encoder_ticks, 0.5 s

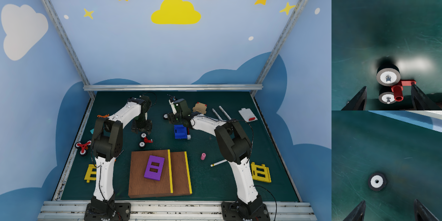R joints 34 128 91 -5 4 5, 507 1 69, 66 32 -67, 43 -90 -1, 70. L joints -18 124 98 -65 0 -14, 392 178 48, -1 0 -100, -7 -100 0, 62. Camera -126 36 892, 63 1 -78, 0 -100 -1
2430,3501,3078,1988,2099,2105,70,1839,3455,3168,1306,2051,1889,62

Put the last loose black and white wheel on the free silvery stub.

2449,3563,3154,1941,2110,2114,58,1839,3455,3168,1305,2051,1889,62
